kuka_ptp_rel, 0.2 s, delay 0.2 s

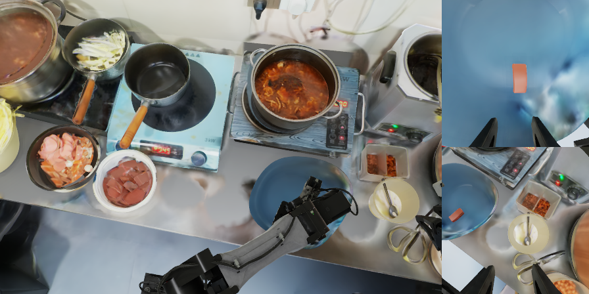R joints -31 76 81 -79 -30 -60, 266 -286 254, 47 31 -83, 55 -83 0, 44. L joints -51 98 74 -58 -3 -35, 225 -26 101, 14 -7 -99, -28 -96 3, 39. Camera 89 139 1018, 32 5 -95, 17 -99 0

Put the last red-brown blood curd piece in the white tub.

R: GRIP(43.9)
L: PTP_REL {A1 -0.35, A2 0.33, A3 -0.28, A4 0.84, A5 -0.15, A6 -0.14}
L: GRIP(40.0)
